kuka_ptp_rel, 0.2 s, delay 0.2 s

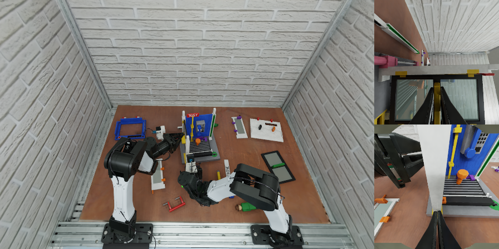R joints 67 121 53 35 51 28, 301 59 56, 92 17 -34, 17 -98 -2, 0. L joints -13 120 39 80 39 -89, 416 96 128, 62 -79 0, -1 -1 100, 10. Camera -121 68 897, 62 0 -78, 1 -100 1

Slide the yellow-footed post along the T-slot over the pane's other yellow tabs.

R: PTP_REL {A1 -0.63, A2 0.46, A3 0.73, A4 0.09, A5 -0.37, A6 -0.55}
L: GRIP(0.0)
